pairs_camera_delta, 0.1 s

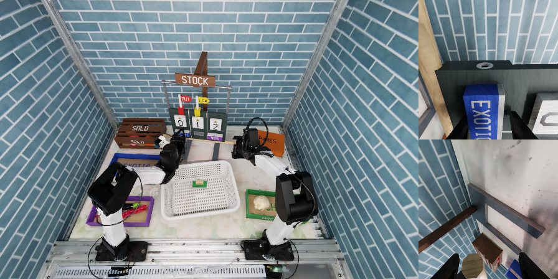R 130 33 943, -32 -10 94, -9 99 7, 67. L -137 -29 907, 14 -76 63, 1 -64 -77, 46. Camera 893, 1 -64 -76

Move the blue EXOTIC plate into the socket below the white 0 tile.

R: position x=+2 y=-8 z=-14 rotation rx=+1.9 ry=-0.7 rz=+0.6 grip=+1 | L: position x=-1 y=+11 z=-5 rotation rx=-0.6 ry=-0.2 rz=+0.0 grip=+1
